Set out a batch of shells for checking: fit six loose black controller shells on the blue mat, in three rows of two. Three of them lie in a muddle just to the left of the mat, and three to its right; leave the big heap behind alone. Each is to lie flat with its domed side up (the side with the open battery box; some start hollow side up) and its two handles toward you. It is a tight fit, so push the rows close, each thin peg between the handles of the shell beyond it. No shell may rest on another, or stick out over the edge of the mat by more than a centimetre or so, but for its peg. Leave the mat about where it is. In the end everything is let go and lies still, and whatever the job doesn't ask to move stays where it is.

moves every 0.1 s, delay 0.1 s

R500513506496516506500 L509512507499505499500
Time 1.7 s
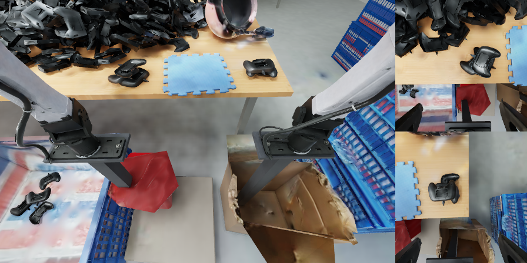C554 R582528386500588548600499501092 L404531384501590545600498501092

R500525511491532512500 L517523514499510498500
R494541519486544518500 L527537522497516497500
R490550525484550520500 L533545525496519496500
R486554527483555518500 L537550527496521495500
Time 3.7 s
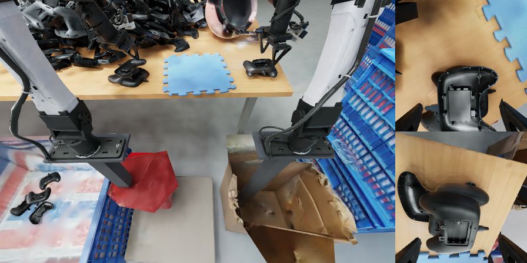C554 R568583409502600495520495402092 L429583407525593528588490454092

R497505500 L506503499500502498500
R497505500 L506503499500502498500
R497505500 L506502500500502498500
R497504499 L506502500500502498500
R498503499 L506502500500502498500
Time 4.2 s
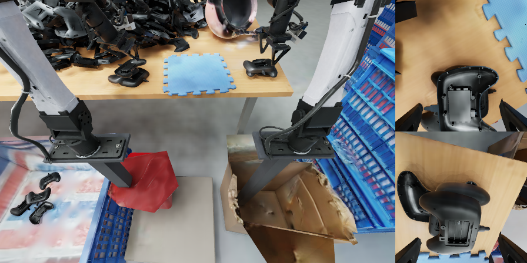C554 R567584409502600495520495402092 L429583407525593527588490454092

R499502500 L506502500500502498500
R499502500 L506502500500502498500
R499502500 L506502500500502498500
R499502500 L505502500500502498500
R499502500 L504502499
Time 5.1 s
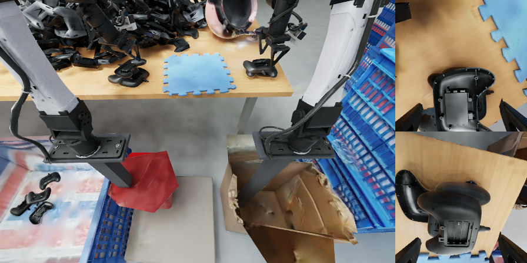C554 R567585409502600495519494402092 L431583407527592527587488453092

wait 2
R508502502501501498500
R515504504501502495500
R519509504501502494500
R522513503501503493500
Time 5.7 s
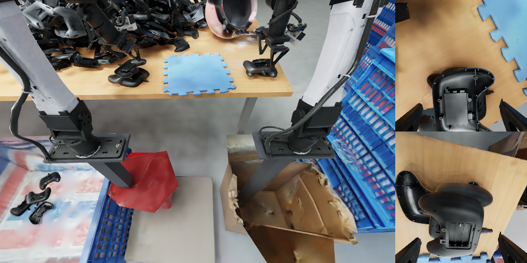C554 R568586410503600496519496402092 L431584407527592527587488452092

R510516500500501497500
R497516498499499501500
R495511498
R497508498
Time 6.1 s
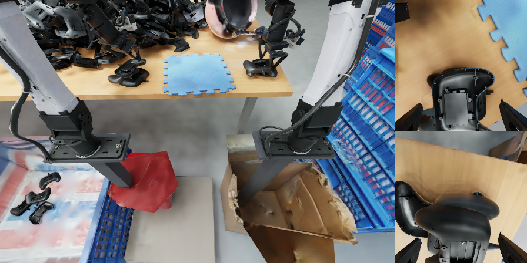C554 R569592410504600496518496402092 L431584407527592527587488452092

R498504499
R499502500
hold
hold
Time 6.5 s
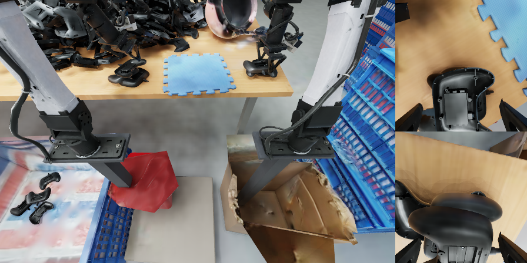C554 R568593410504600496518495402092 L431584407527592527587488452092

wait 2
R500500500500500500495
R500500500500500500495
R500500500500500500490
R500500500500499500490
R500500500500500500490
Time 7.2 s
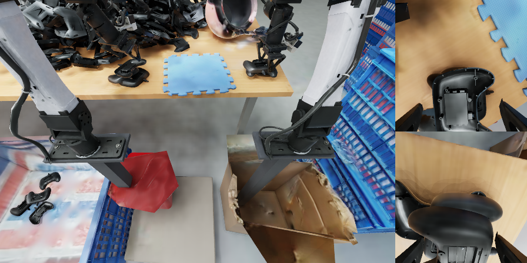C554 R568593410504600496518495402080 L431584407527592527587488452092

R500500500500500500490
R500500500500499500490
R500500500500499500490
R500500500500500500490
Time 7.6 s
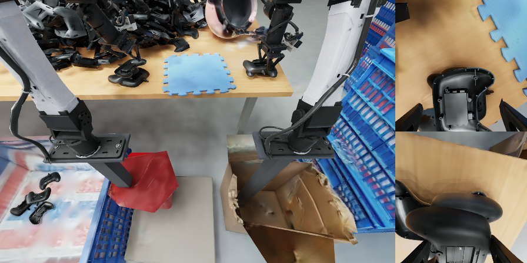C554 R568593410504600496519495402066 L431584407527592527587488452092

R500500500500500500490
R500500500500500500490
R500500500500500500495
R500500500500500500495
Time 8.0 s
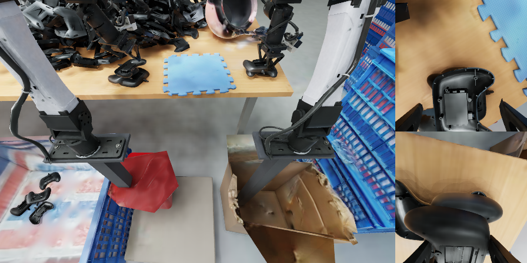C554 R568593410504600496519495402065 L431584407527592527587488452092

R500493503502499500495
R500487506504500500505
R498468506505494500500
R496449505505489501500
R487437505507475501500
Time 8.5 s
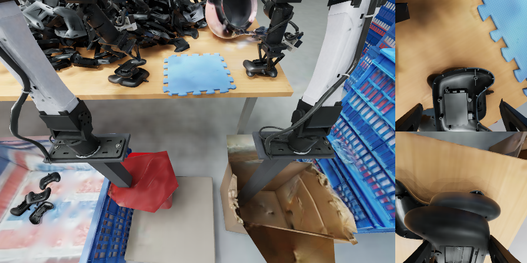C554 R568590408504600493521492403065 L431584407527592527587488452092

R480434505509463502500
R471452497507450503500
R467470492505441503500
R465482490503436502500
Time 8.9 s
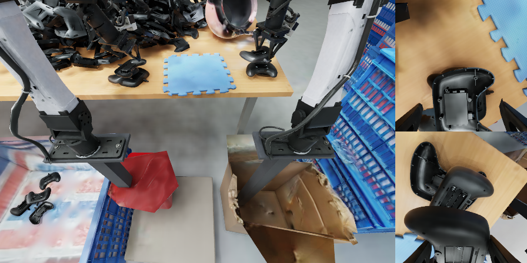C554 R559579408503600497559496419065 L431584407527592527587488452092

R465486488503434502500
R465487487503433502500
R466486486503433502500
R465489488503433503500
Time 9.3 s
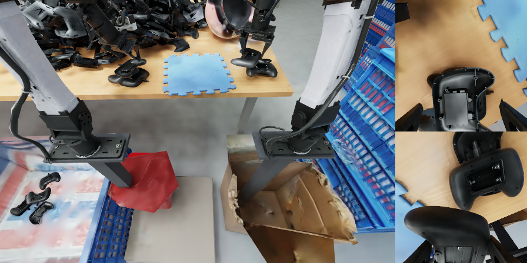C554 R546579403503600496596496473065 L431584407527592527587488452092

R465493489502433503500
R463491492503433503500
R461489496504432504500
R461489496504432504500
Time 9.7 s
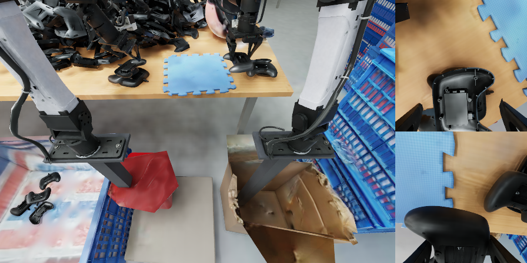C554 R534580398503600497592498538065 L431584407527592527587488452092

R460490497504432504500
R459492497504432504500
R459493496504432504500
R460497495504435504500
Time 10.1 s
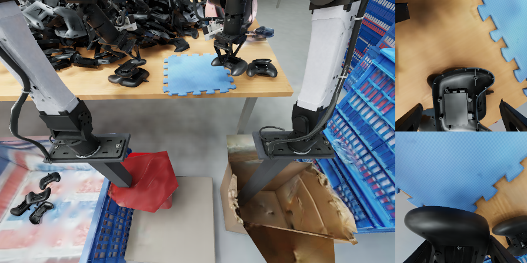C554 R522580394502600499549500587065 L431584407527592527587488452092

R460499496503437504500
R468511494501448503500
R475522492500457502500
R487520493499473501500
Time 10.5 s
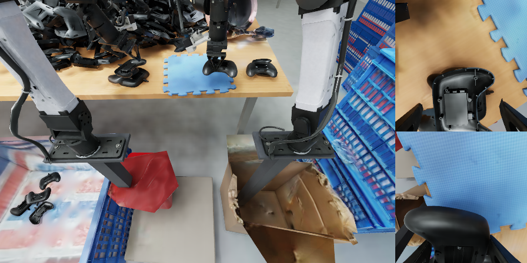C554 R511584392499600501496499600065 L431584407527592527587488452092

R497518493497484500500
R500510497498492501500
R500506499499495501500
R500503499499497501500
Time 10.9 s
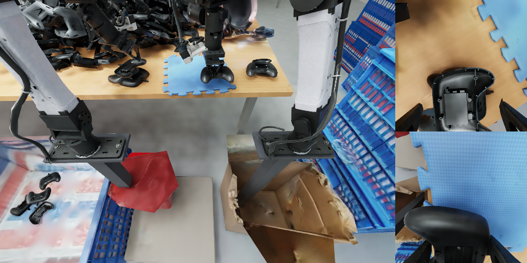C554 R511590390500600499484501599065 L431584407527592527587488452092

hold
hold
hold
hold
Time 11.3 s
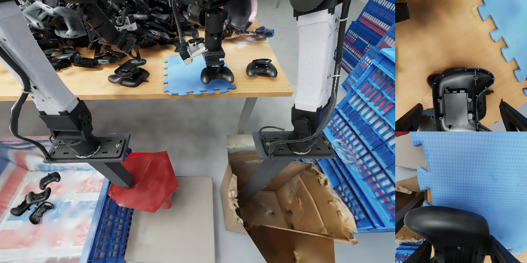C554 R511590390500600499483501599065 L431584407527592527587488452092

hold
hold
hold
hold
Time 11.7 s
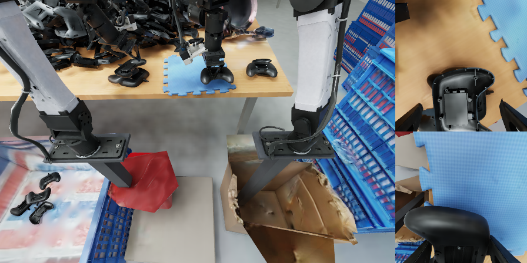C554 R510590390500600498482501598065 L431584407527592527587488452092

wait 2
R499499508503500499500 L494498505500499502500
R498497515506500498500 L488496510500498504500
R502507513506500496500 L483506508499497505500
R506515510505500494500 L481515507499497506500
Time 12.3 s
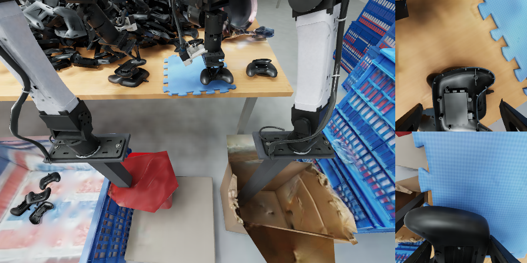C554 R510592391500600499482501598065 L430584407526593526587488452092

R503517504502500497500 L492516504499500503500
R502520496498500499500 L506517499499503499500
R500515497 L508514497498503498500
R500509498 L505511498
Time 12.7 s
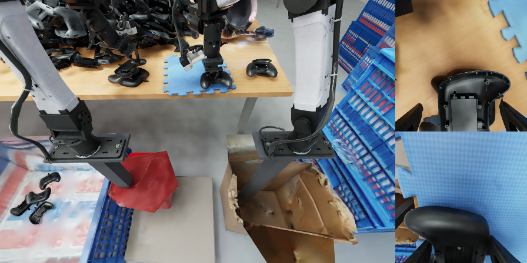C554 R510598392501600500482500598065 L429589408526593526587489453092

R500505499 L503507499
R500503500 L502506499
L501505499
L501504499
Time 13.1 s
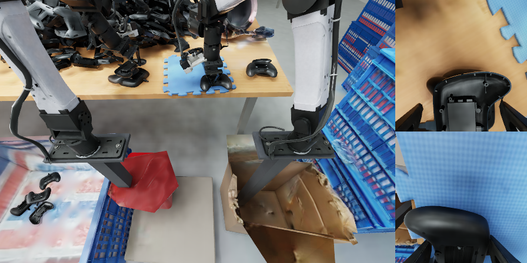C554 R510599391501600500482500598065 L430589408526593526587488452092

L501504499
L501504499
L501504499
L501504499
L501504499
L501503499
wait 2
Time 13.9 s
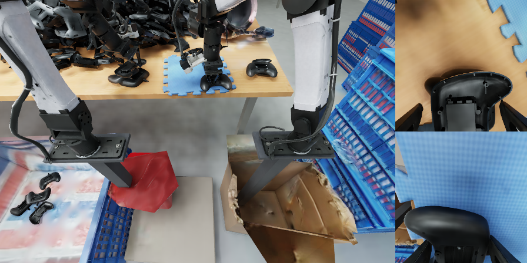C554 R510599391501600500482500598065 L430590408527593525587488452092

hold
R500500500500500500520 L500500501500500500495
R500500500500500500520 L500500501500500500495
R500500500500500500512 L500500501501500500490
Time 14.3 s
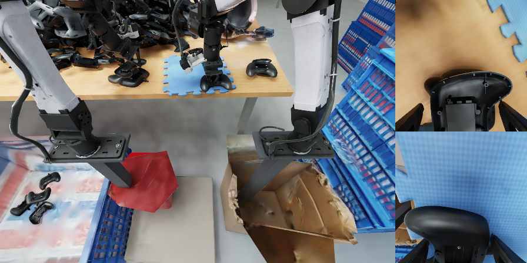C554 R510599391501600500482500598084 L430591408527593524587488452088

L500500501501500500490
L500500500500500500490
L500499499500500500490
L500498500500500500490
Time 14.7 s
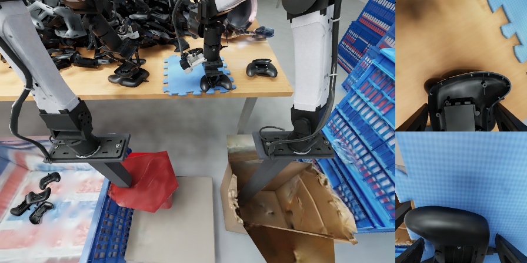C554 R510599391501600500482500598084 L430591408527593525587488452072

L500499500500500500490
L500499500500500500490
L500499500500500500490
L500498500500500500495
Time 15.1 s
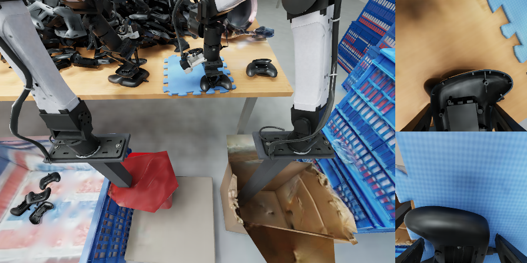C554 R510599391501600500482500598084 L430591408527593525587488452068

L500499500500500500495
R500493504501501501500 L500491503502499500495
R500486508503503502500 L500484506504499500505
R497466507502507505500 L503465506504494497500
R495446506501511509500 L506445507505489495500
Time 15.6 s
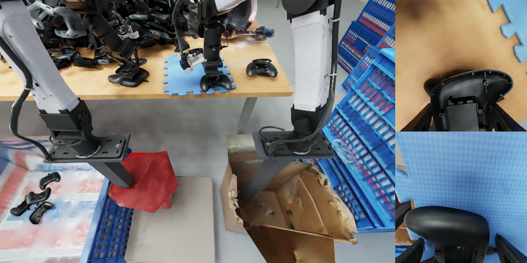C554 R511598391502600499482502598084 L430591407527593523587487452068

R491429509498523516508 L517433509509479488500
R490419511497533522508 L526428511513470482500
R492427515494544526500 L539438508513462471500
R494439516490551529500 L546453505511458463500
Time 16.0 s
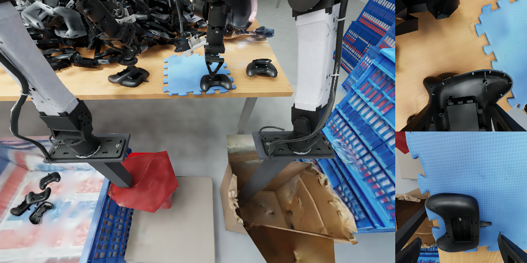C554 R510582393487599494507507599091 L438573411533585542593479469068

R498453512483555528500 L550469498504460453500
R501461507477555527500 L549476495499463447500
R499461507474554528500 L547479495492469443500
R499460506472553528500 L547481495488474440500
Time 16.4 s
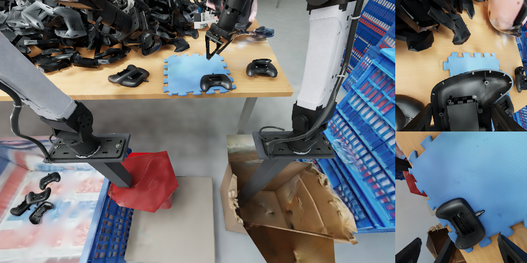C554 R512575399460591490554532578091 L456565412550557565579439493068

R499458507469551529500 L547485497484481439500
R500455507466549530500 L547490498480487439500
R501454507462546531500 L545498504478491443500
R502453507459543532500 L543504509478494448500
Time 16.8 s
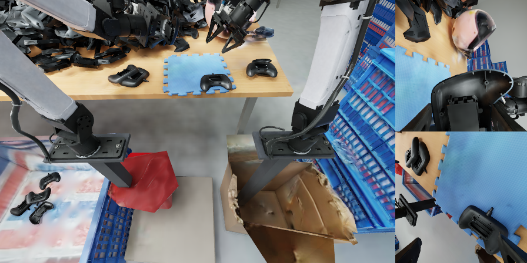C554 R514568404433574493570566529091 L473559414568521570528404502068

R503453507455540533500 L544500513482498458500
R504452507452536533500 L545495517487501467500
R502456505453532530500 L532492517491499479500
R500461504455527527500 L519485517495497486500
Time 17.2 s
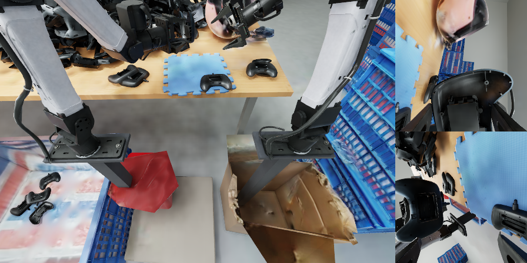C554 R516562411412548500546584472091 L489563416576506565495401516068

R488466495465518521500 L507479517500495492500
R479471488473510516500 L504477518505494495500
R481477486482506508500 L503489508503497498500
R483482486488504503500 L503503498500501500500
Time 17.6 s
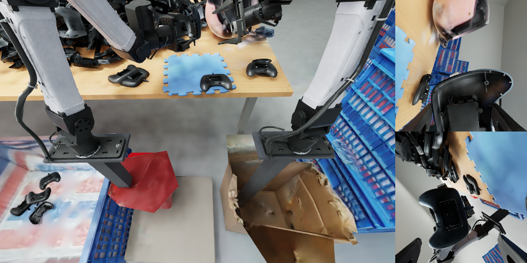C554 R512559412406533504526579445091 L492561417575504566490402517068

R490482491495504501500 L502504498
R494480494498505500500 L500503499
R495487494499501501500
R494495493499498503500 L500498501
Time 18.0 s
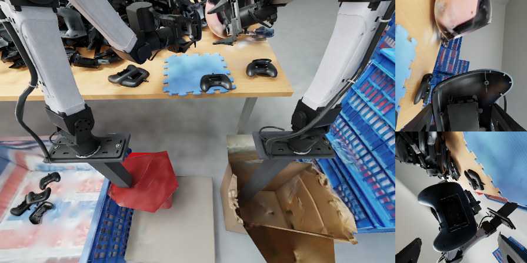C554 R509557410406533505523576439091 L492563417576505565491402518068

R496496494500497503500 L500497501
R497495494500497502500 L500498501
R497495495 L500498501
R497496496 L500498501
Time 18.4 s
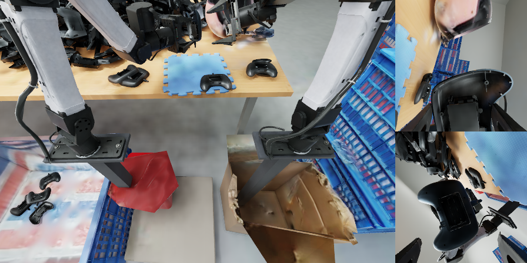C554 R509557410405531504523577440091 L492563417576505565491402518068

R497496496 L500498501
R497496496 L500498501
R497496496 L499498501
R497496496 L499498501
R497496496 L499498501
R498496497 L499498501
R499496498 L499498501
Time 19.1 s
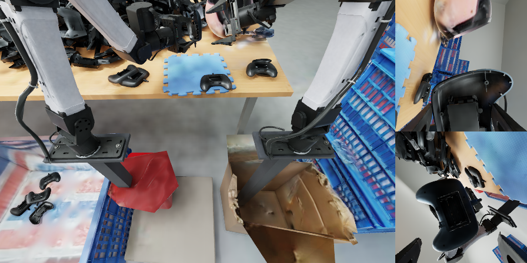C554 R508557409405531503523577440091 L492563417576505565491402518068

R500496499 L499498501
R500496500 L499498501
R500496500
R500496500
R500496500
R500496500
R500496500
R500496500
R500496500
R500496500
R500496501
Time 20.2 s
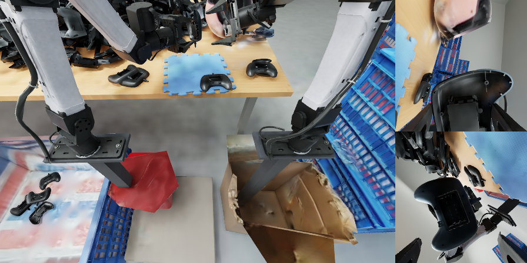C554 R508557409405531502524576440091 L492563417576505565491402518068

R500496501
R500496501
R500496501
R497494504501501497500
R494492507500501494500
R486489503502502494500
R481492499503502495500
R479498494501503496500
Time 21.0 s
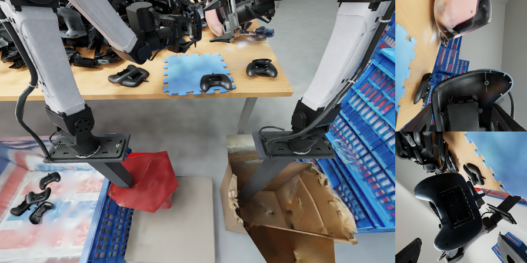C554 R504555408406535500528575440091 L492563417576505565491402518068

R479497493500504498500
R487496495498506498500
R493498496495507498500
R496506498495504498500
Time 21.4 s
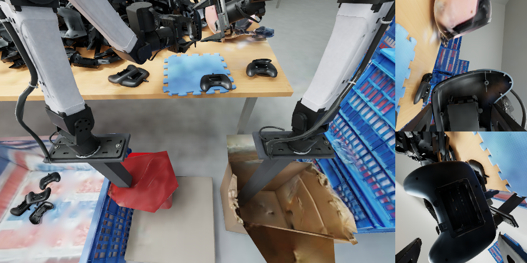C554 R497553405406535501528576441091 L492563417576505565491402518068

R496512496495500499500
R498512497497500500500
R499512498497500500500
R500512499496501499500
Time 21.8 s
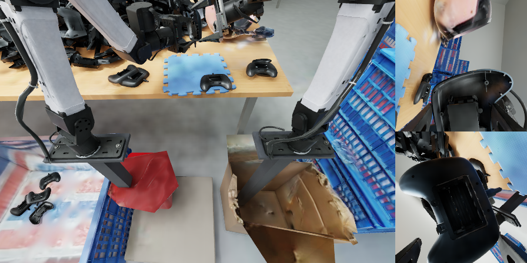C554 R496554405406534500527576441091 L492563417576505565491402518068

R500511499496501499500
R500511499496501499500
R500511499496501499500
R500511499496501499500
R500511499496501499500
R500510500496501499500
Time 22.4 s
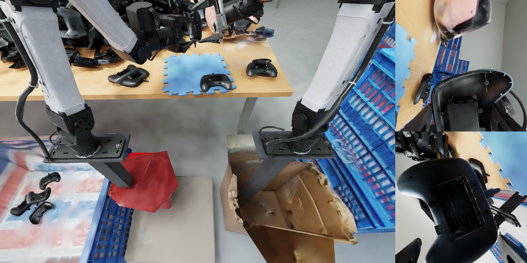C554 R496555404406534500527575440091 L492563417576505565491402518068

R500507500
R500505501
R500503501
R500503501
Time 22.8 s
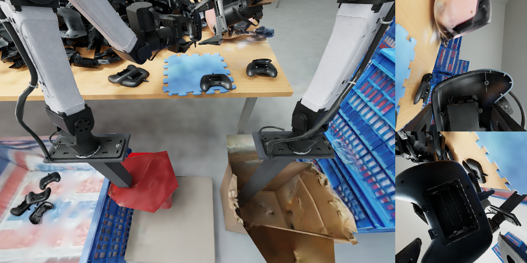C554 R496556404406535500527574439091 L492563417576505565491402518068

R500503501
R500503501
R500503501
R500502500
hold
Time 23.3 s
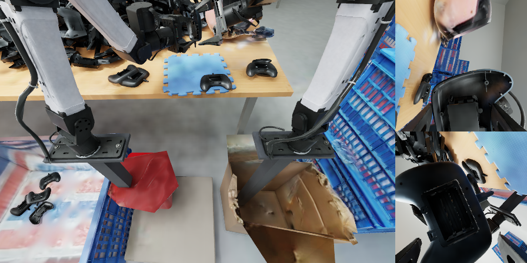C554 R496556404406535500527574438091 L492563417576505565491402518068

hold
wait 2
R501500501501500500495
R501500501501500500495
R501500501501500500490
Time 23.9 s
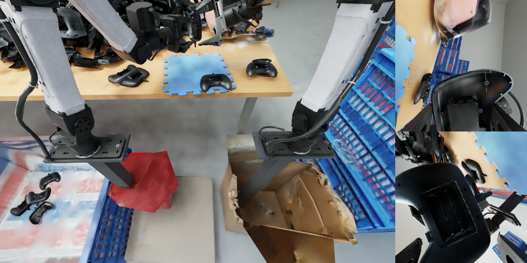C554 R496556404406535499527573438087 L492562417576505565491402518068

R501500501500500500490
R501500500500500499490
R501501500500500499490
R501501500500500499490 L500499502
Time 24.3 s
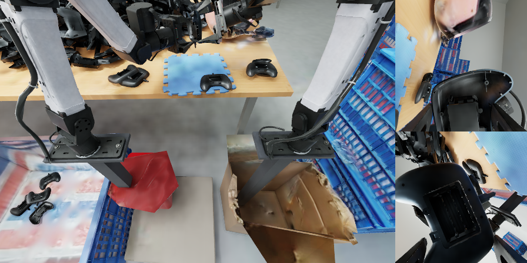C554 R496556405406534500527574439078 L492563416576505565491402517068

R501501500500500499495 L500499502
R501501500500500499495 L500499502
R501501500500500499495 L500499502499499499525
R501501500500500499505 L499499502499499499525
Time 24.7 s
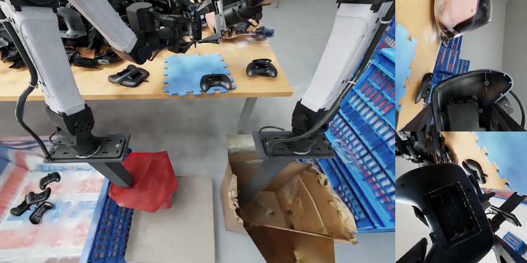C554 R496557404406535500528573438074 L492563416576505565491402518078

R500499501501500500505 L500499502499499500514
hold
R500499501501500500505
hold
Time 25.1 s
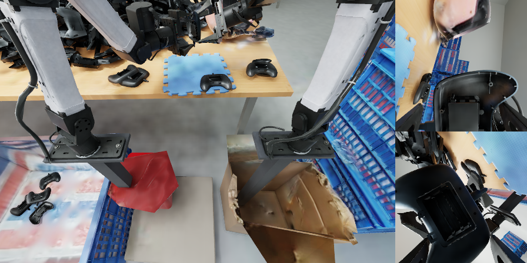C554 R496557404406535500528573437072 L492562417576504565490402517091

hold
R502496506502502500500 L498496502501500500500
R504494510503503499505 L495491503502499499500
R516499518513502494500 L480490497500499499500
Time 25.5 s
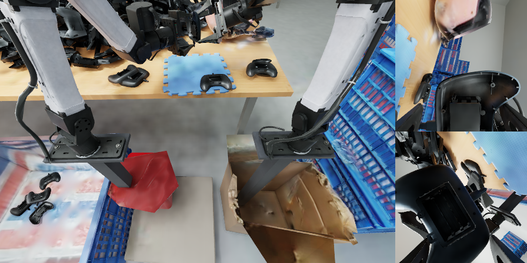C554 R497557405406535500528573437071 L492562417576505565491402518091

R527503524524500489500 L467491490499500500500
R520500518540492484500 L446502488490493502500
R510500509551486480500 L435510488483487504500
R497501500557477478500 L440511487477485505500
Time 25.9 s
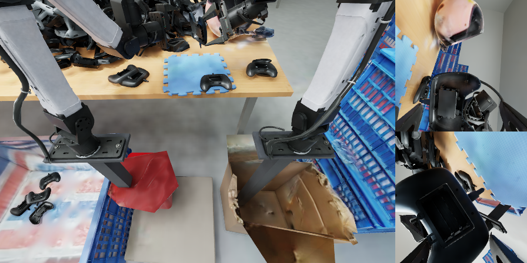C554 R502562406413549504542578454070 L477559415569513571491404526091

R491502495559472476500 L447505490476484506500
R490499496559468476500 L452506490474483507500
R492497498557466476500 L453505493474482507500
R492502499554464476500 L452510495471481508500
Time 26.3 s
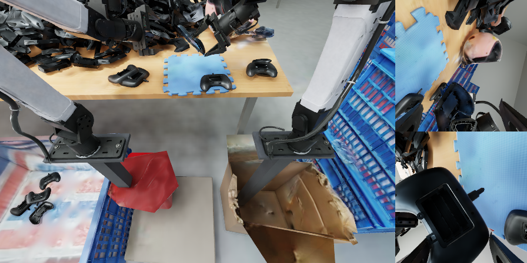C554 R498571399427568503568572508070 L460564408554546571494418558091

R492508500551462475500 L450519496467481510500
R492509500548460475500 L447520494464480511500
R492508500546459474500 L445519494463480511500
R493516498541459475500 L442522493460479511500
